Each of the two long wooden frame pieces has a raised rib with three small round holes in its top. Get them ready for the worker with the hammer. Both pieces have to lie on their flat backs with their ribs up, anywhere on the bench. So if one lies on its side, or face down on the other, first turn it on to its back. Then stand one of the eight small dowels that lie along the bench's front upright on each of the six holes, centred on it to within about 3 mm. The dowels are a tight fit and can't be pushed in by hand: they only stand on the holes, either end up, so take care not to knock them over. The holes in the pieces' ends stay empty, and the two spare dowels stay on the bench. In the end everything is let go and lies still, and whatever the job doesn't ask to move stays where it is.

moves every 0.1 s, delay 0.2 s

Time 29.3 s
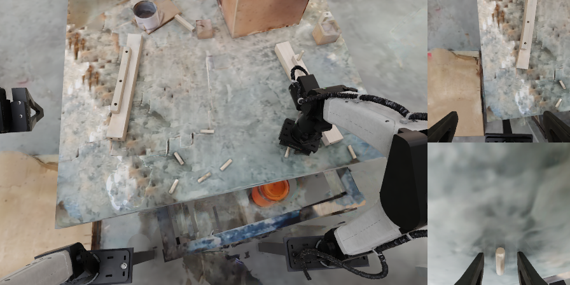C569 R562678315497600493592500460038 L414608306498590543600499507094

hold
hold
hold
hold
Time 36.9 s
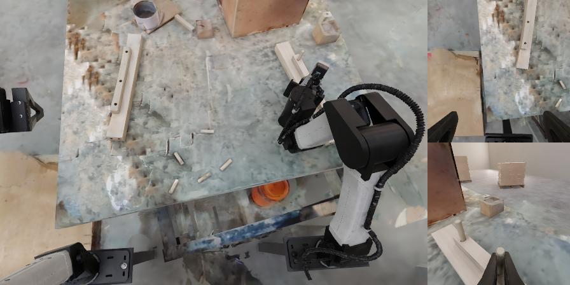C569 R582659369552508585585501448008 L414608306498590543600499507094

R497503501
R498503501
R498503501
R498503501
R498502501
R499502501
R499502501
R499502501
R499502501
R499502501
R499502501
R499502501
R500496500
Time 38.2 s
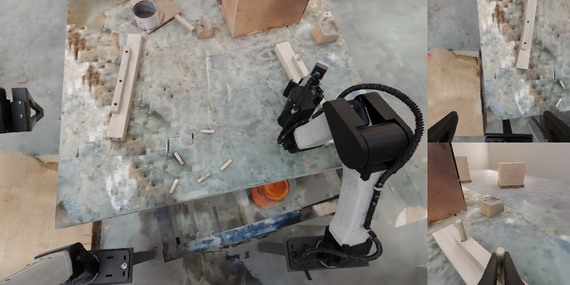C569 R582659369552507585585501448008 L414608306498590543600499507094

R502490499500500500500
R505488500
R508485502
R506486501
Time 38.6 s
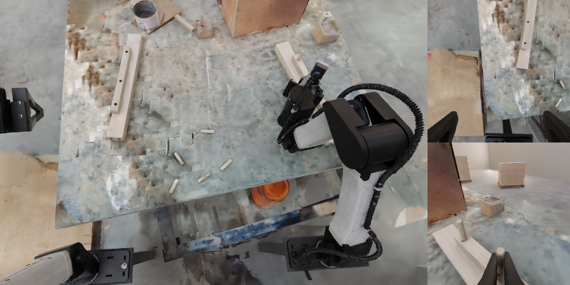C569 R582659369552508585585501448008 L414608306498590543600499507094

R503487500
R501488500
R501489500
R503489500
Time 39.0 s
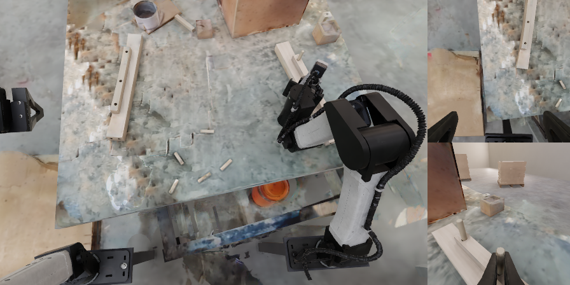C569 R582659369552509585585500448008 L414608306498590543600499507094

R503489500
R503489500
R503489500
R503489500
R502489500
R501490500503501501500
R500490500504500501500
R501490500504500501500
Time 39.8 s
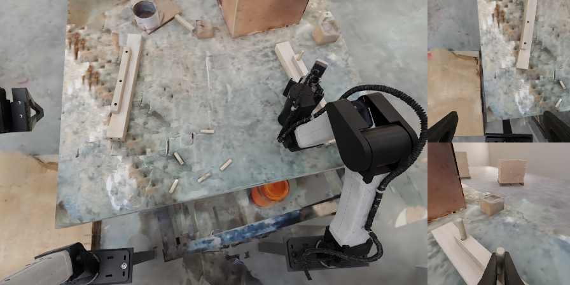C569 R582659369552510585585498448008 L414608306498590543600499507094

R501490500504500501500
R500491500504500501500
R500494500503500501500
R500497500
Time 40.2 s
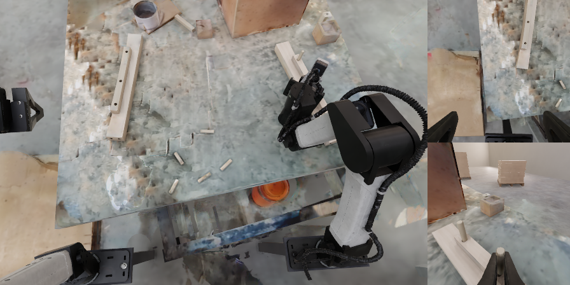C569 R582658369552510585585499448008 L414608306498590543600499507094

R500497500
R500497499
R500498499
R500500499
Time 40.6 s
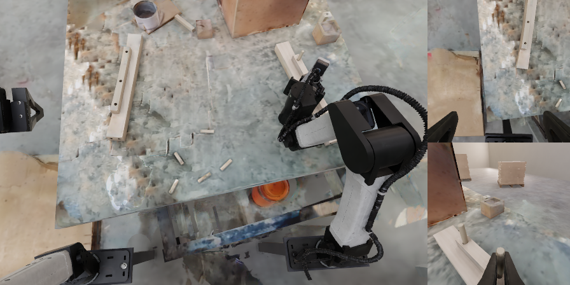C569 R581657369552509585585500448008 L414608306498590543600499507094

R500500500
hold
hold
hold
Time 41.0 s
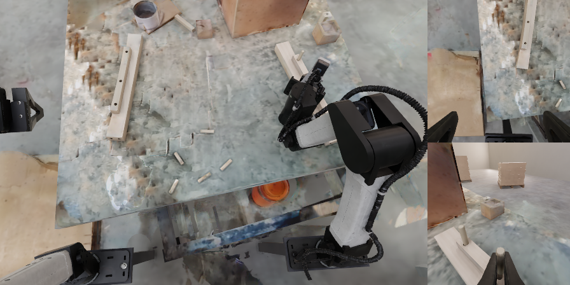C569 R582656369552508585585500448008 L414608306498590543600499507094

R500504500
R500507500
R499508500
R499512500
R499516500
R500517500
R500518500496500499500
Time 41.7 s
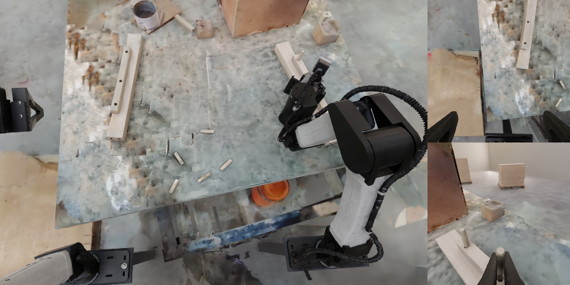C569 R581655369552506585585502448008 L414608306498590543600499507094

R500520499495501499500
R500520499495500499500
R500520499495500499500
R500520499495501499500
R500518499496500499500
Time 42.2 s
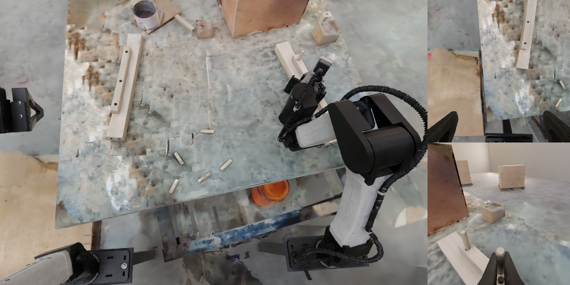C569 R581655369552505585585503448008 L414608306498590543600499507094

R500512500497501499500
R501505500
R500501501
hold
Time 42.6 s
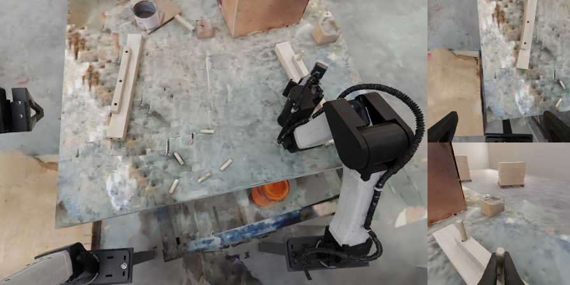C569 R582659369552508585585501448008 L414608306498590543600499507094

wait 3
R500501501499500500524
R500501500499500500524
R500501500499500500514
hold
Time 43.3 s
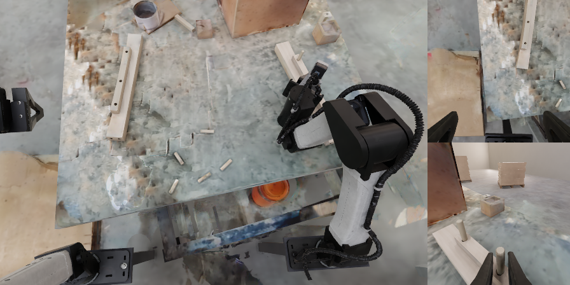C569 R582659369552508585585501448024 L414608306498590543600499507094

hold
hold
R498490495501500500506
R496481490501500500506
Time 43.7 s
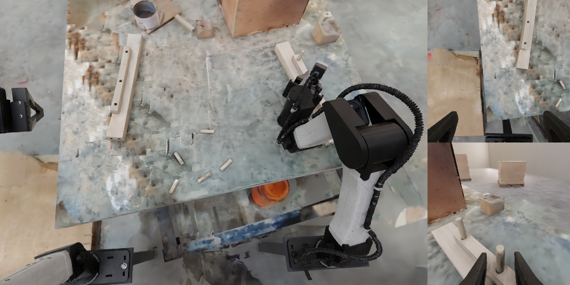C569 R582660369552509585585500448031 L414608306498590543600499507094

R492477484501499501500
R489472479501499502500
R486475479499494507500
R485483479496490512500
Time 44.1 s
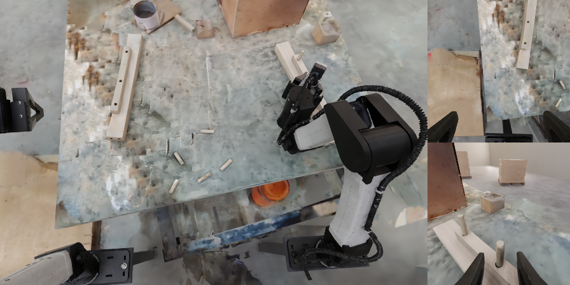C569 R580659367551510585586499449037 L414608306498590543600499507094

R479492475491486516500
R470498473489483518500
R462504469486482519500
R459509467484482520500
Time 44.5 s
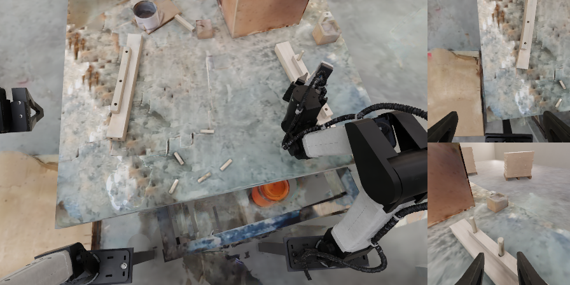C569 R576652361544518588589506455037 L414608306498590543600499507094

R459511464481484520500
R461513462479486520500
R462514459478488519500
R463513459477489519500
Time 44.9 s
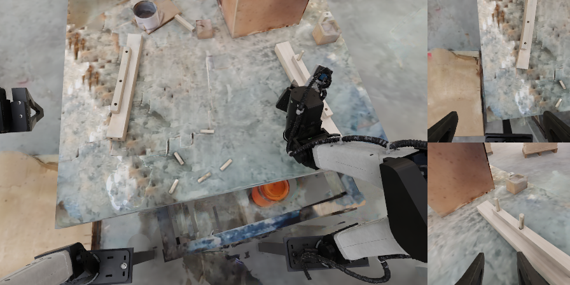C569 R565651353524535590593519468037 L414608306498590543600499507094

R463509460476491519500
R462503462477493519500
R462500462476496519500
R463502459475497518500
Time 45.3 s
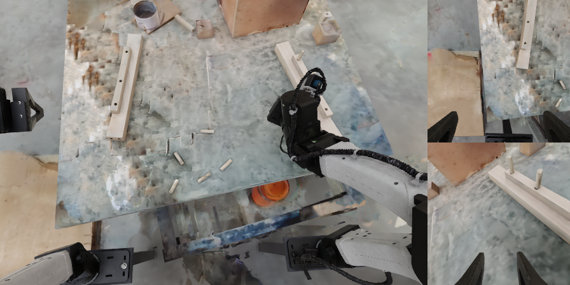C569 R554655342508557582592528472037 L414608306498590543600499507094

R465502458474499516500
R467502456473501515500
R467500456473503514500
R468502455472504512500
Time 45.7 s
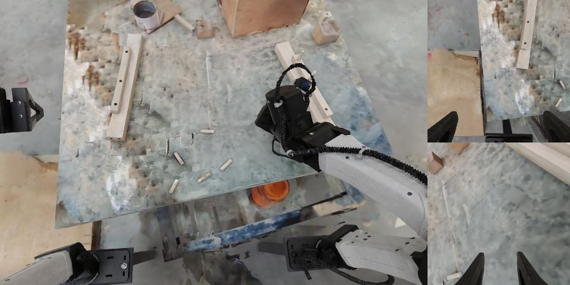C569 R542655333495575566588535467037 L414608306498590543600499507094

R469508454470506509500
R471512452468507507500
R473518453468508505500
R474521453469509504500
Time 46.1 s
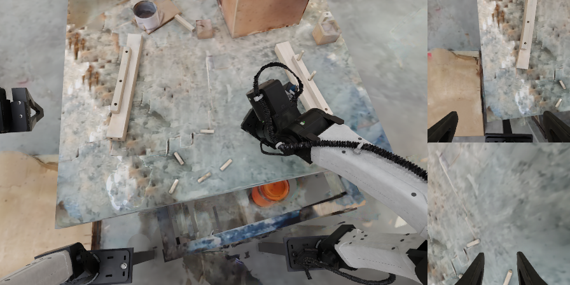C569 R530654324487587548582536456037 L414608306498590543600499507094

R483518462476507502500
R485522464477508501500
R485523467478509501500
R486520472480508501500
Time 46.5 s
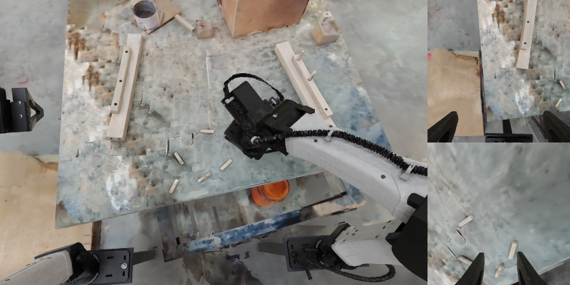C569 R522660314486596526578527443037 L414608306498590543600499507094

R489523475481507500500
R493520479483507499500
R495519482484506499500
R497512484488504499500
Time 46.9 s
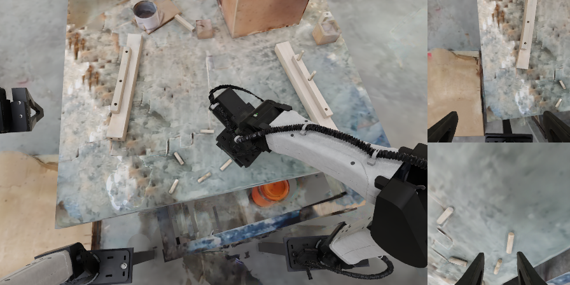C569 R517667309487599511573517434037 L414608306498590543600499507094

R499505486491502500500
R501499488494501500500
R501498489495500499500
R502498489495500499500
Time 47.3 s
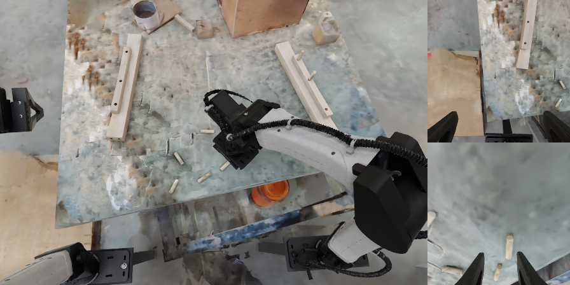C569 R516672307488599504570511429037 L414608306498590543600499507094

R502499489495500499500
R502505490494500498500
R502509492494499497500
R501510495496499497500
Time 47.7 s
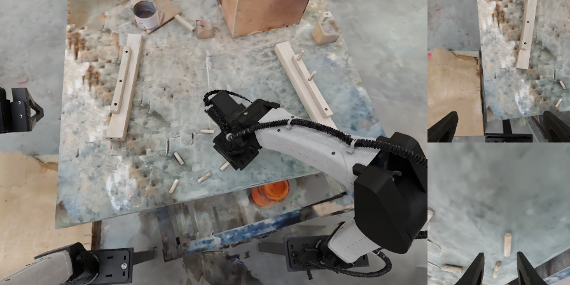C569 R516671306488599502569510429037 L414608306498590543600499507094

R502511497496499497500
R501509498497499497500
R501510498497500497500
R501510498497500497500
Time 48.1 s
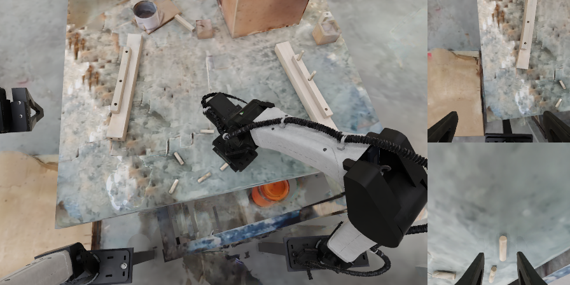C569 R516674305491600498570505429037 L414608306498590543600499507094

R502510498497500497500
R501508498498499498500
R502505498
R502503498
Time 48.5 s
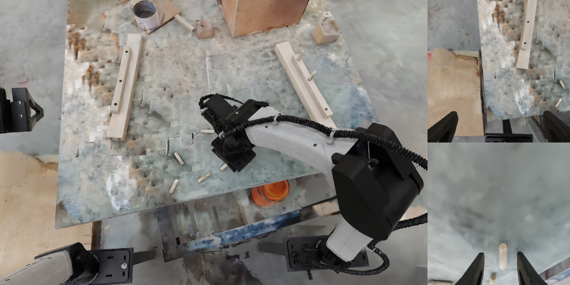C569 R516677305493600496570502428037 L414608306498590543600499507094

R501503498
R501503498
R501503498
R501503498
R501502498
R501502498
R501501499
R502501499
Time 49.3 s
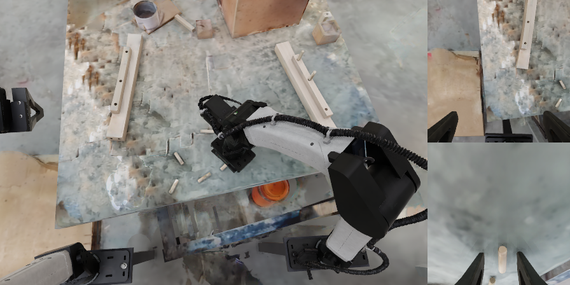C569 R516678305494600495570501429037 L414608306498590543600499507094

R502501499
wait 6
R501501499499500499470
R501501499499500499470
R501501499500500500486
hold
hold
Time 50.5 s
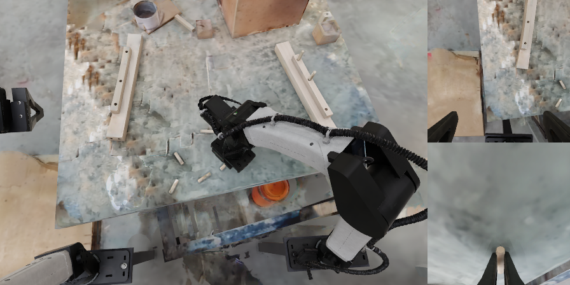C569 R516678304494600495570500429008 L414608306498590543600499507094

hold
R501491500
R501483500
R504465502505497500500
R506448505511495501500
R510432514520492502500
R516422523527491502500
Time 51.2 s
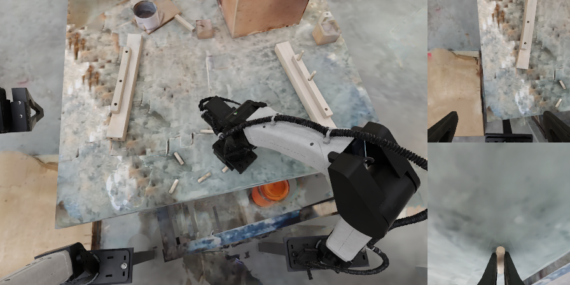C569 R518678303496600492571497429008 L414608306498590543600499507094

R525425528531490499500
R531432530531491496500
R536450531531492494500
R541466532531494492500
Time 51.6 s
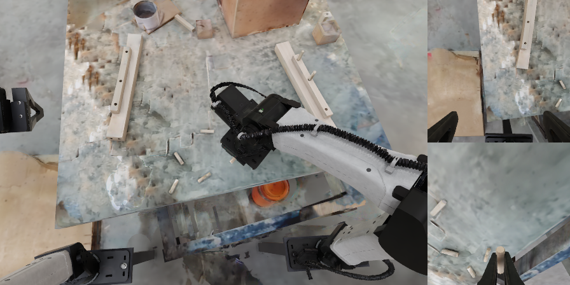C569 R522658305493599512577513438008 L414608306498590543600499507094

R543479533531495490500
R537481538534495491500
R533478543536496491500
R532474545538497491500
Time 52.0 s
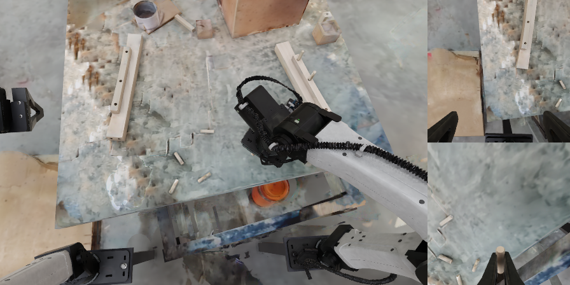C569 R535653309500595530584517448008 L414608306498590543600499507094

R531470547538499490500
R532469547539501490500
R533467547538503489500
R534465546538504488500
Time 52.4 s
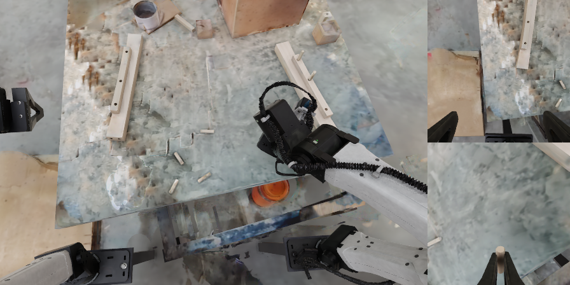C569 R547655314508586551589517457008 L414608306498590543600499507094

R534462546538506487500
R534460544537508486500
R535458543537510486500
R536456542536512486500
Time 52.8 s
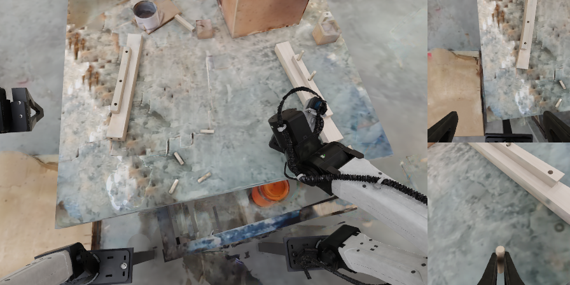C569 R558656321520571567591512461008 L414608306498590543600499507094

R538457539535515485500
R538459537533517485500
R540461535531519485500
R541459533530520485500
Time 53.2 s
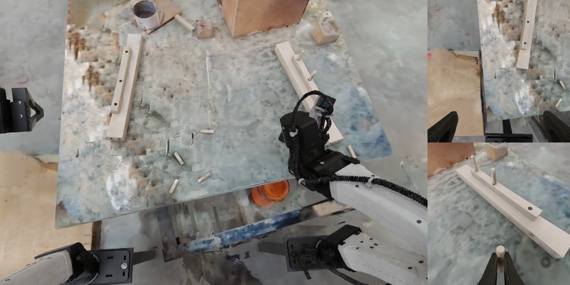C569 R567655328532554578591505459008 L414608306498590543600499507094

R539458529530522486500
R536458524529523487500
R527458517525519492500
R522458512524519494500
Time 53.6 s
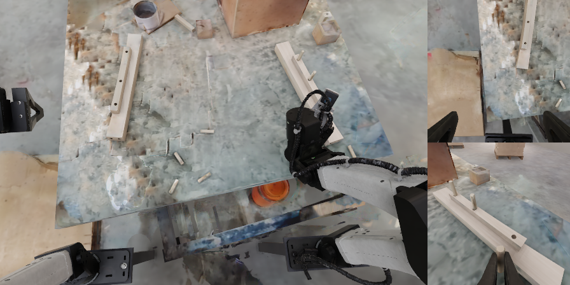C569 R579655337553533578584493446008 L414608306498590543600499507094

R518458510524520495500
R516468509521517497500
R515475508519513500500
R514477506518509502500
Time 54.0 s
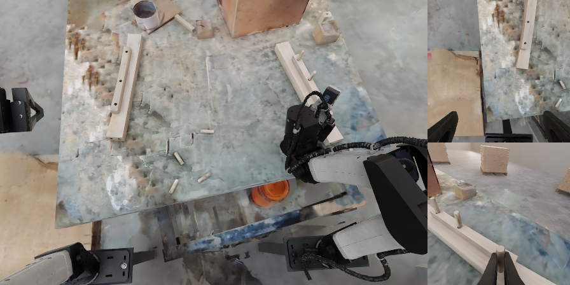C569 R584654340565519573576489435008 L414608306498590543600499507094

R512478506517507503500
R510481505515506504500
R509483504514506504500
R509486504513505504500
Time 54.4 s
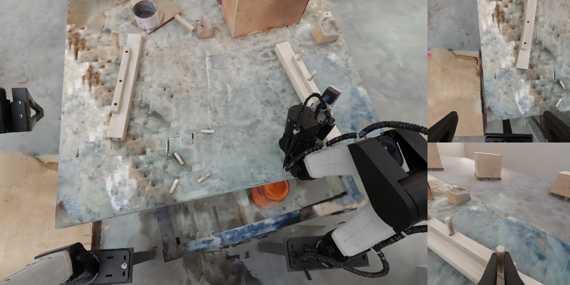C569 R586654341569514571572490432008 L414608306498590543600499507094

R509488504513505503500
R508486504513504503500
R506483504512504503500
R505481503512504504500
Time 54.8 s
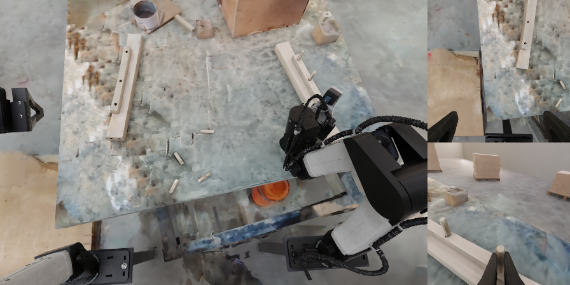C569 R588655342570514570571491430008 L414608306498590543600499507094

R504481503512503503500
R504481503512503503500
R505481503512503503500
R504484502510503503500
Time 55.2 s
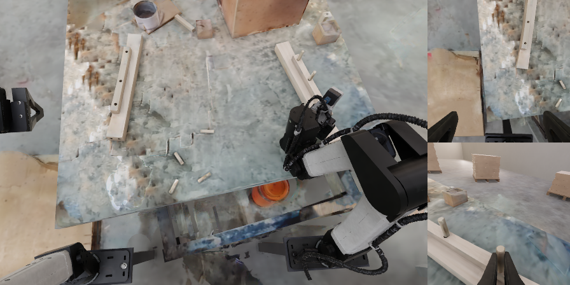C569 R588656342570513570571492430008 L414608306498590543600499507094

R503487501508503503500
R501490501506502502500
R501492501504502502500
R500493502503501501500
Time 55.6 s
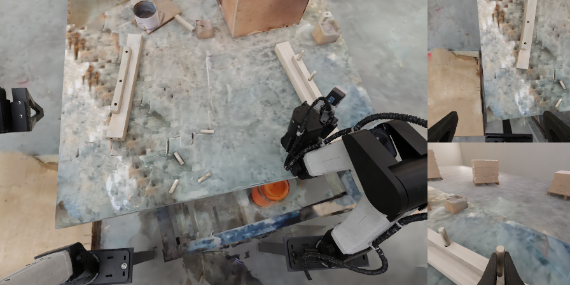C569 R589653342571510569570497428008 L414608306498590543600499507094

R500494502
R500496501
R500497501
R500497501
